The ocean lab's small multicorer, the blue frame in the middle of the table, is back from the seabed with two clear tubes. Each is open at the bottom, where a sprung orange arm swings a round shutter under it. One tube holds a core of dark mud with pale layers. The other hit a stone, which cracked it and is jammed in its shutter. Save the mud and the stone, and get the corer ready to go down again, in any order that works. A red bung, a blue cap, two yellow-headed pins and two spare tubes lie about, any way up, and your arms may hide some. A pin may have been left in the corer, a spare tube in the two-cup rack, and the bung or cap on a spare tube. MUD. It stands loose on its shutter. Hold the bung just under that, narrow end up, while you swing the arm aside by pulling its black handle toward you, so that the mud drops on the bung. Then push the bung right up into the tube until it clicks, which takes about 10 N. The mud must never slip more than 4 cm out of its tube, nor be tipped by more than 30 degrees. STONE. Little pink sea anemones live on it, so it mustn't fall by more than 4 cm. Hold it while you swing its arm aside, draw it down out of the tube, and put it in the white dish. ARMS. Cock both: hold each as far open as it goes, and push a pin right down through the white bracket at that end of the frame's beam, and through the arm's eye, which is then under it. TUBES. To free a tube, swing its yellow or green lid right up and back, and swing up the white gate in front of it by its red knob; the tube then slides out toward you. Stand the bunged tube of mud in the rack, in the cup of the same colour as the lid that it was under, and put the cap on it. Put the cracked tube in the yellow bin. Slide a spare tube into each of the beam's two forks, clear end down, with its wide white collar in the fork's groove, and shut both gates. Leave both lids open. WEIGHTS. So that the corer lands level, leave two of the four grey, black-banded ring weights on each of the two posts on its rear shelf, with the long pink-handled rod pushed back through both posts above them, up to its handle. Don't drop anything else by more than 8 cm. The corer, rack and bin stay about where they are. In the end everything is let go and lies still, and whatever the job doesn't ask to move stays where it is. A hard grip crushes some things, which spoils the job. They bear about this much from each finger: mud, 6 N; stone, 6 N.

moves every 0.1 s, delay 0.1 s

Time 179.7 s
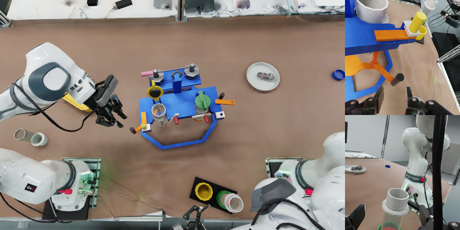C571 R542687216585516551553480417084e570624220 L451674302551577462480468408036e373568230

R490551494513505509500
R490552495513502509500
R492550497512500508500
R493547500512500507500
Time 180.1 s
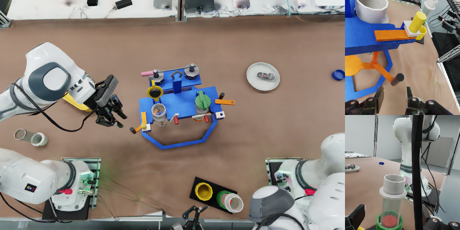C571 R541696213587516546548489413084e570632215 L451674302551577462480468408036e373568230

R494539503510499506500
R497533506509499506500
R500529508508499505500
R501525508507499505500e509510481
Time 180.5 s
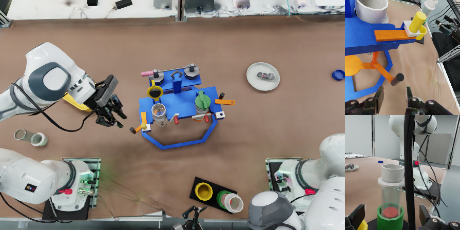C571 R541701213587517545547493412084e571636212 L451674302551577462480468408036e373568230

R504522510507498504500e512507479
R506520512507497503500
R507519513506496502500
R508518513505496501500
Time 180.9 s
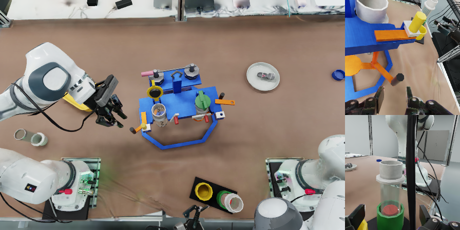C571 R543704213588518545546496411084e573635209 L451674302551577462480468408036e373568230

R506515514504497501500e513504480
R503512513503498501500e512505482
R500510512504497502500
R498512510504496502500
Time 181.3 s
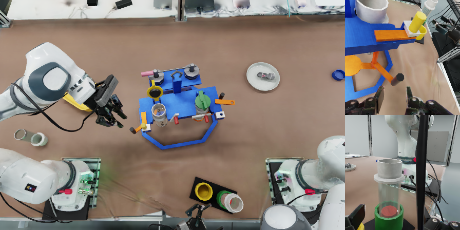C571 R545704214588517544545496411084e575634206 L451674302551577462480468408036e373568230

R498514509505496502500
R497515510504497502500
R497515510504497502500
R497514510504497502500
R497514510504497502500
R497514509504496502500
R497514509504496502500
R497514509504496502500
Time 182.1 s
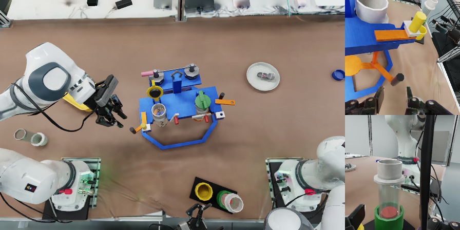C571 R545704214588517544546496411084e576634205 L451674302551577462480468408036e373568230

R497513509505496502500
R497513509505497502500
R497512509504497501500
R497511508504497501500
R497511508504497501500
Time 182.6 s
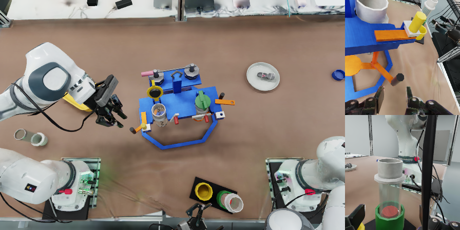C571 R545705215588518545546497411084e576634204 L451674302551577462480468408036e373568230

R497511508504497501500
R497511508504497501500
R497511507504497501500
R496511507504497501500
R497509506503497501500
R497508505503497501500
R497506505502497501500
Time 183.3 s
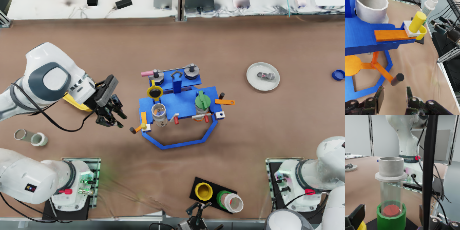C571 R545706215587518545547498412084e576635204 L451674302551577462480468408036e373568230

R497506505502498501500
R497506505502498500500
R497505505502498500500
R498505505502498500500
R498505505502498500500
R498505505502498500500
R498505505502498500500
R498505505503498500500
R498505504502498500500
R498505503
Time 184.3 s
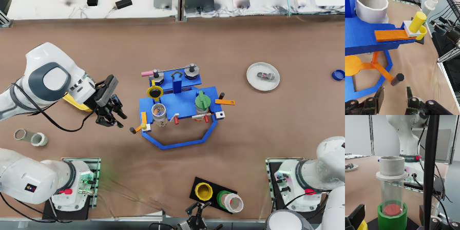C571 R545707216587517546547499412084e576635204 L451674302551577462480468408036e373568230

R497503502
R497502502
R497502502
R497502502
R497502502
R497502502
R497502502
R508503508 L502493492498500505500
R519505514 L504486485497500510500
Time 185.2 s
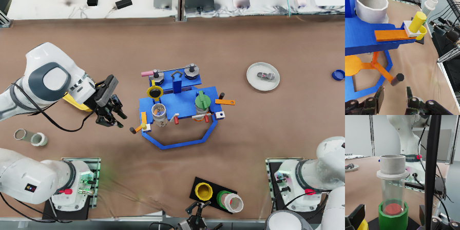C571 R545708216587518547547499412084e577635203 L451674302550577462480467408036e373568230

R530505519 L506477477495500516500
R538502521e531468474 L505470472495501521500
R541497521e533466473 L504467471496500525500
R542495519 L503466471497499527500
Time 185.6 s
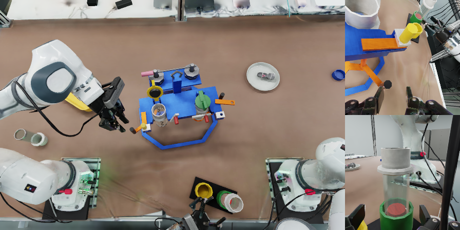C571 R551711223586516549550501413084e581632198 L455668294538582457488458410036e373569227

R538496512 L502468472499498528500
R533498507498503501500 L502470474500498529500
R527498504498504501500 L501472476501497529500
R522498503497504501500e512481496 L502473479502497529500
